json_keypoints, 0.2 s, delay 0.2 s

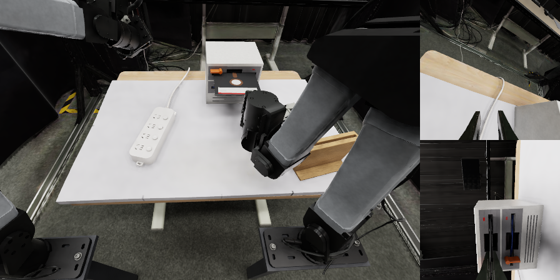R 361 -208 131, 97 -23 -7, -7 1 -100, 3. L 532 121 195, 86 -9 -51, 18 -87 46, 21. Camera -70 -50 465, 63 -5 -78, -5 -100 2
{"right": {"points": [244.3, -180.5, 139.4, 361.6, -207.7, 142.7, 360.1, -207.5, 120.0]}, "left": {"points": [429.8, 132.2, 255.8, 536.2, 103.2, 204.3, 528.8, 139.1, 185.2]}}

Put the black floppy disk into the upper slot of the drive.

{"right": {"points": [257.3, -181.3, 134.9, 374.7, -207.5, 139.3, 373.8, -207.3, 119.3]}, "left": {"points": [429.8, 132.3, 256.0, 536.3, 103.1, 204.7, 528.7, 139.4, 185.4]}}
